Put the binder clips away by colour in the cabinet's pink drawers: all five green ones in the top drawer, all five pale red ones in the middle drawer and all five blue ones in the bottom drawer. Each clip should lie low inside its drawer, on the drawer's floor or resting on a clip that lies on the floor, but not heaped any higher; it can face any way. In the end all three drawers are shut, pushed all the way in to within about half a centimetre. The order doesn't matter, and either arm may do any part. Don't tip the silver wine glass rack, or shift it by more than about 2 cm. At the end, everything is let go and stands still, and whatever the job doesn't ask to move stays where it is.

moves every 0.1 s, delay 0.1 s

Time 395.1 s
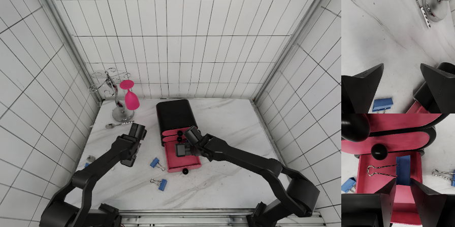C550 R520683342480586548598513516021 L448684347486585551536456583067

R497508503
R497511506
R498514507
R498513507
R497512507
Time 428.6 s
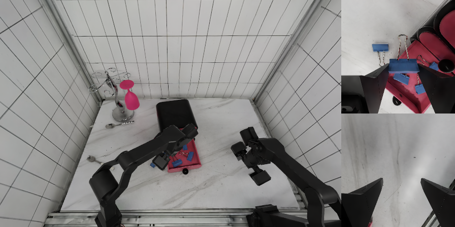C550 R584685318512599507539502408069 L493677335479593530563489577046

L533516508498515510490
L521511505499510507490
L508505503500504503490
L501502501
hold
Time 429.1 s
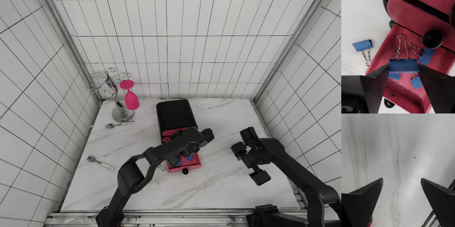C550 R584685318512599507539502408069 L505683338474591532577500564046

hold
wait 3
L498505502
L497511504
L496513505
L496514504
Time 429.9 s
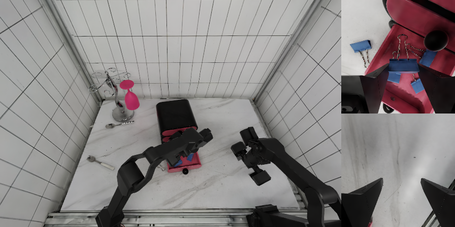C550 R584685318512599507539502408069 L504686339474591532577500564046

L497513505
L497514505500499500490
L496514504
L497511503
L498508503
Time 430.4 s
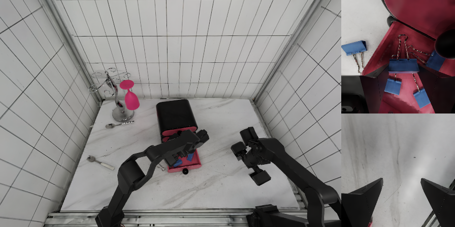C550 R584685318512599507539502408068 L502692342474591532576500565046

L498508502
L499504501500500500514
L500500501500500500513
L500499500500500500510
hold
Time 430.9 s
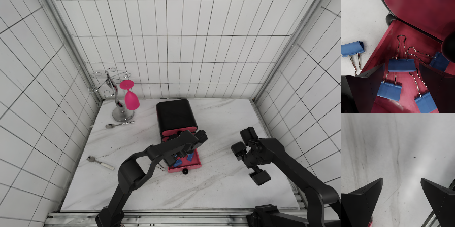C550 R584685318512599507539502408068 L501694342474591532576499565059

L502494497
L503489495
L504486495
L504486495
L503490497
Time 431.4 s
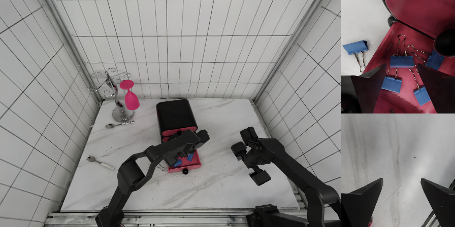C550 R584685318512599507539502408068 L503690341473591532576500565057

L502490497
L503488496
L505486495
L504486494
L502490496
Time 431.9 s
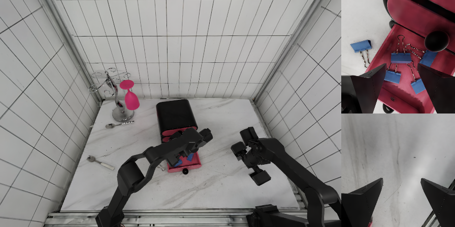C550 R584685318512599507539502408068 L504684339473591532576500565057

L499490498499500500512
L497488498500500500512
L496485499500500500505
L496485498
L497491499
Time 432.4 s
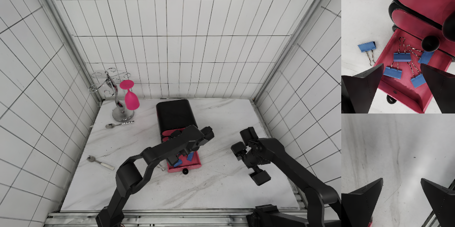C550 R584685318512599507539502408069 L504678338473591531576500565067

L499497499
hold
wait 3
L497500500500499499500
L488502499499496496500
L477503497498493493500
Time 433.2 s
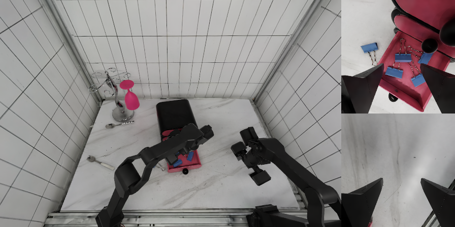C550 R584685318512599507539502408068 L502677338474591531576499566067

L468505495497491492500
L463508491497489491500
L463510488497489490500
L467510487497490490500
L474509488498492492500
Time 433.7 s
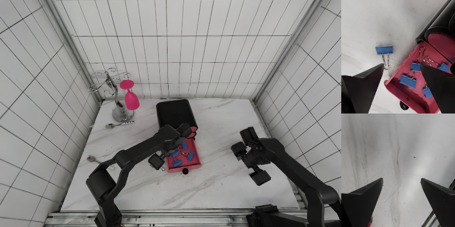C550 R584685318512599507539502408068 L485680333483596523562492578067

L484506492499495495500
L494502496
hold
hold
hold
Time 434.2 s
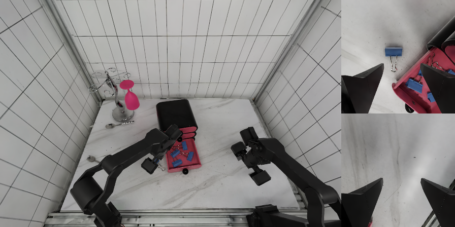C550 R584685318512599507539502408068 L480682330488597521557490582067

hold
L497506499
L495511499500501500500
L494514499
L494514499
L496509499501501500500
L496510499
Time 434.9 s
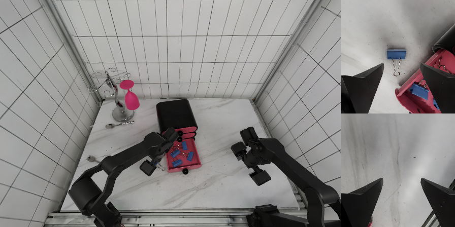C550 R584685318512599507539502408068 L477687330488597521557490581067

L495511499500501500500
L494514499
L493514499
L496510499500501500500
L498510501
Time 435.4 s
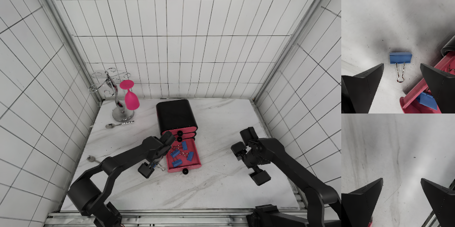C550 R584685318512599507539502408068 L475693329489597521558489580067

L499512503
L499515504
L498515504
L499513503
L499510502
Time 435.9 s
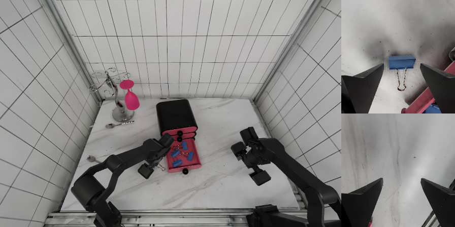C550 R584685317512599507539502408068 L474699330489597521559489580067

L499508502
L499504501500500500469
L500502500500500500469
L501500501500501500482
L500501500500500500490
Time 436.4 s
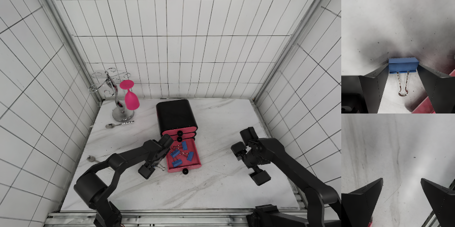C550 R584685317512599507539502408068 L473701331489597521559489580047

L500500500500500500490
L500500500500500500490
L500494500
L500488500
L500485500
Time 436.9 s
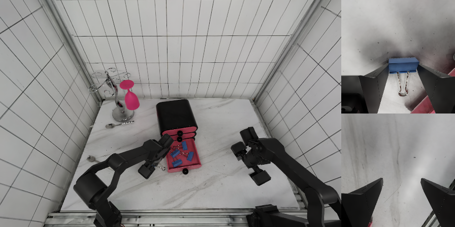C550 R584685317512599507539502408068 L473700331489597521559489580047

L500485500
L499487500
L500487500
L500486501
L501485500
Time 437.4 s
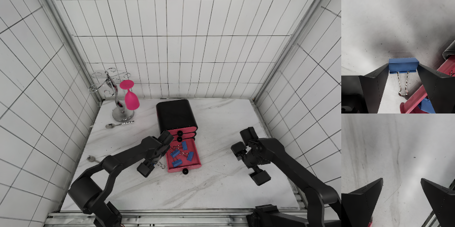C550 R584685317512599507539502408068 L473694331489597521559489580047

L500484500
L500485500
L500486500
L500485500
L500484500
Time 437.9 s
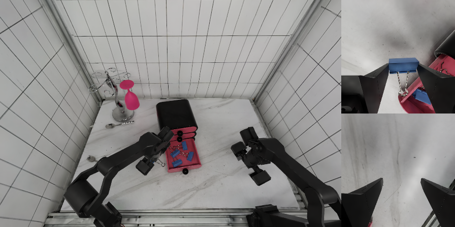C550 R584685317512599507539502408068 L473686331489597521559489580047

L500484499
L500485500
L500492500
L500497500
hold
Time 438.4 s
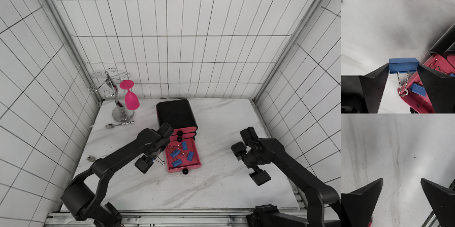C550 R584685317512599507539502408068 L473680331489597521559489580047

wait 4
L507500503501503501490
L527497511503511503490
L552496519506520506490
L571497520509526508490
L577501514509527509490
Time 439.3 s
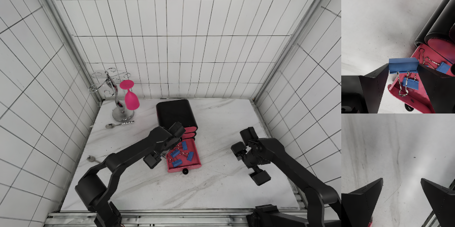C550 R584685317512599507539502408068 L487680336488595529574489567047

L570503506508523507490
L547503501506515505490
L519502500503506502490
L503501500
hold
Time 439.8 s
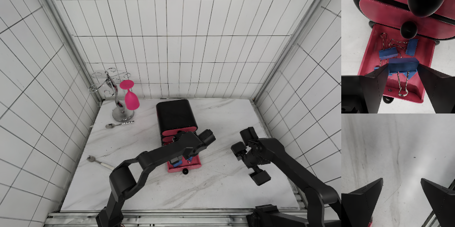C550 R584685317512599507539502408068 L511681339490591541590491542047

hold
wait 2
L501506500
L501512500
L500515500
L500516499
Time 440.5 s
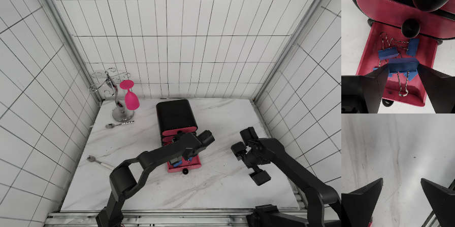C550 R584685317512599507539502408068 L511684339490591541590491542047

L500515500
L500515500
L500515500
L500512499
L500509500
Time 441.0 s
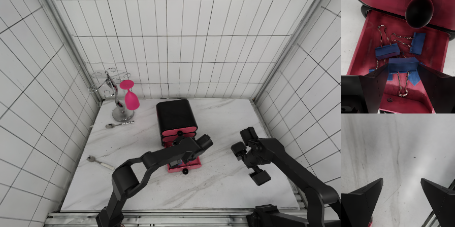C550 R584685317512599507539502408068 L511691338490591541590491542047

L500504500500500500514
L500502500500500500512
L500500500500500500509
hold
L500494500
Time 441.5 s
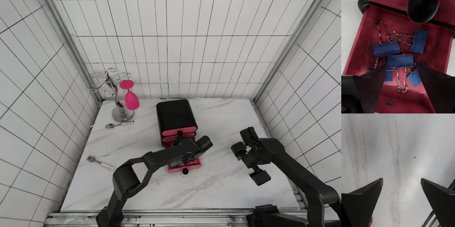C550 R584685317512599507539502408068 L511693338490591541590491542056

L500487499
L499485500
L499485500
L500485500
L500486500
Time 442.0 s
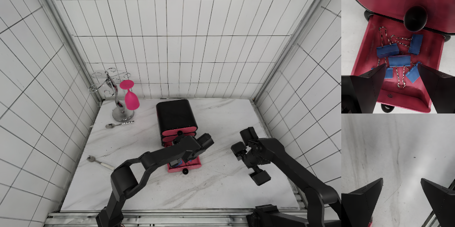C550 R584685317512599507539502408068 L511687338490591541590491542057

L499486500500500500511
L499486500500499500511
L500491500500499500506
L500497501
hold
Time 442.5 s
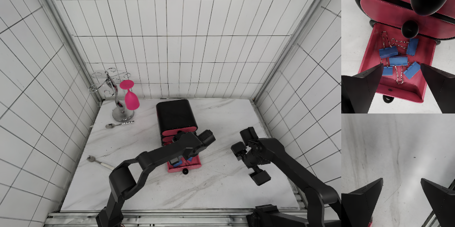C550 R584685317512599507539502408068 L511681338490591541590491543068

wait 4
L496499501500499499500
L484493505501495496500
L467487509503489492500
L453483511505485488500
L444484508506482487500
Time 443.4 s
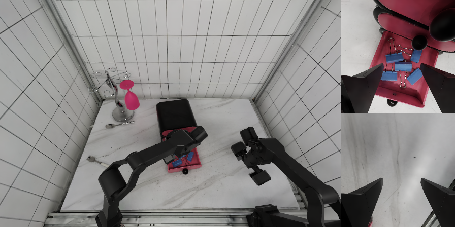C550 R584685317512599507539502408068 L502677340493590543584483551068

L441486504506481486500
L442490500506482487500
L449494497507484488500
L461497495506487490500
L476500496504492494500
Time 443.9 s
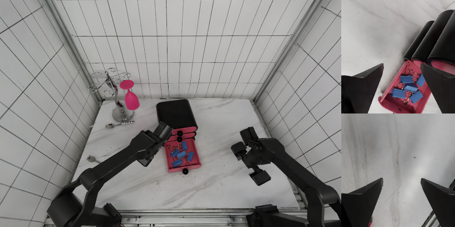C550 R584685317512599507539502408068 L475672341498586551559460570068

L491500497501497498500
L498500499
hold
hold
hold
